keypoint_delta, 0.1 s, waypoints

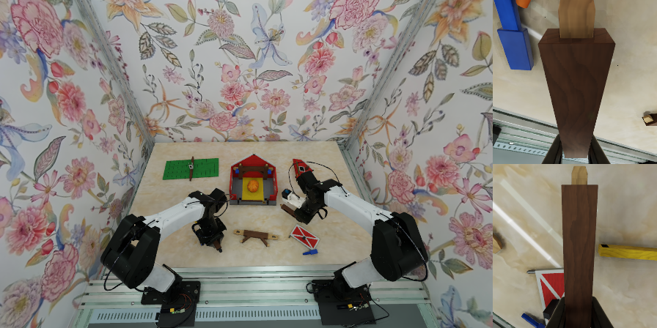R 231 797 388, -13 99 8, 67 2 75, 19. L -110 817 287, 17 96 -23, 81 -1 58, 20. Camera 872, 1 76 65, 100 -1 0

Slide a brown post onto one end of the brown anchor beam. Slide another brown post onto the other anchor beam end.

R485507476516499534497498497 L511497508476502483504502513
